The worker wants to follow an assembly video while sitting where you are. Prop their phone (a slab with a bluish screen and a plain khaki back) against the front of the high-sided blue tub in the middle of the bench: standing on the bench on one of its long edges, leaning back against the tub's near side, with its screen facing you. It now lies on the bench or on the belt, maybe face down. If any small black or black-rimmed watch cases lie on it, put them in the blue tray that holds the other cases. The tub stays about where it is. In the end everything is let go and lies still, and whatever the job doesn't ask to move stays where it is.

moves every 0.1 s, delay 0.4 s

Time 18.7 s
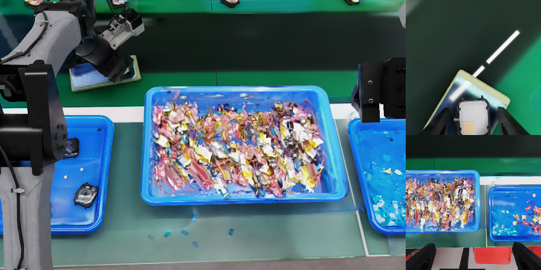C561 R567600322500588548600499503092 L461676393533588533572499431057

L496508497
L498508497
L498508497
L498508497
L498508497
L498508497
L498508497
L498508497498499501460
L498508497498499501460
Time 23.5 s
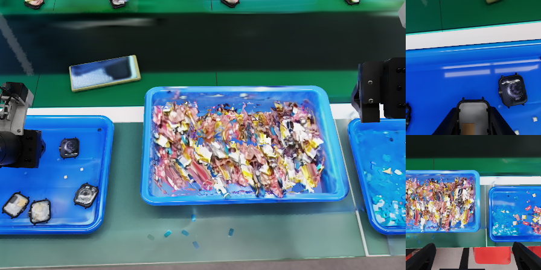C561 R567600322500588548600499503092 L423668335503588548600499496037

L484478529509498506490
L487481523508499506490
L489483521506499505490
L492486518505500504490
L494488516504501503490
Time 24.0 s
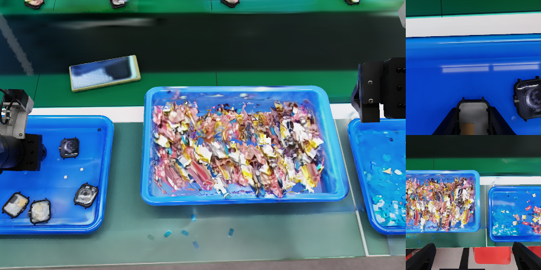C561 R567600322500588548600499503092 L422674336503590544600497499037

L495491514503501503490
L496492512503501503490
L497492511503501502490
L497492509503501502490
L497492509502501502490
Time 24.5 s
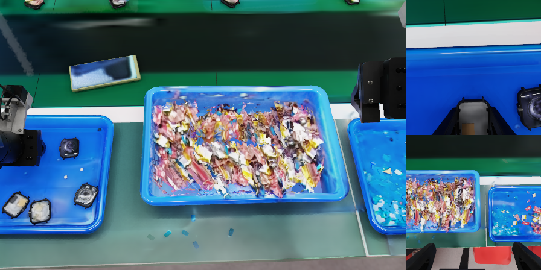C561 R567600322500588548600499503092 L421674339503589545600497499037

L497492509502501502490
L498492509502501502490
L498492507502500502490
L498492507502500502490
L498492507502500502490
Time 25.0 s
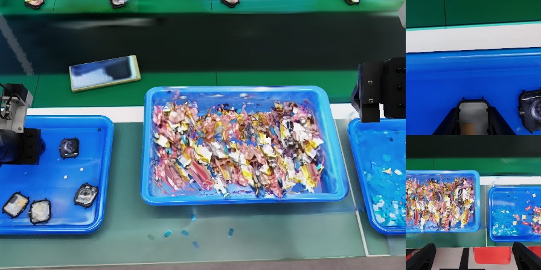C561 R567600322500588548600499503092 L420674339503589545600498498037

L499491504
L500491502501500501490
L500490502501500501516
L500490502501500501516
L499477499505500502515
L497463494508498505500
L497443499513496506496
L496423509517494508500
L492430534513491507485
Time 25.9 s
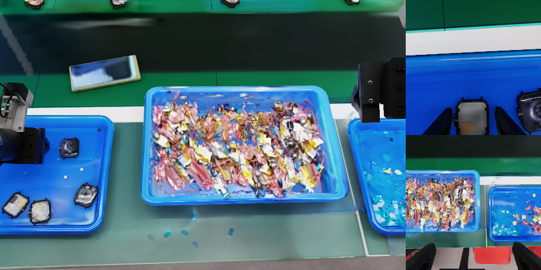C561 R567600322500588548600499503092 L421674340504589546600497498052

L492447549505487505487
L494464566501486504480
L496478569498485503487
L499487567497484503481
L500488567498484503487
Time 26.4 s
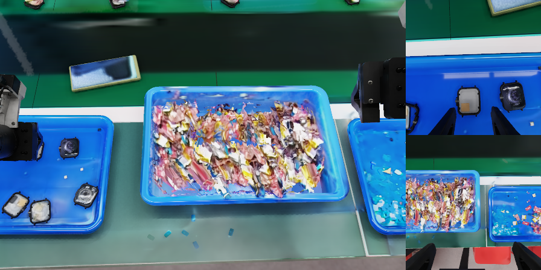C561 R567600322500588548600499503092 L422662340501586551600498500040

L502496561498484504488
L502505553497485504494
L500511537498490503494
L498512526500495502500
L494496516502497503500
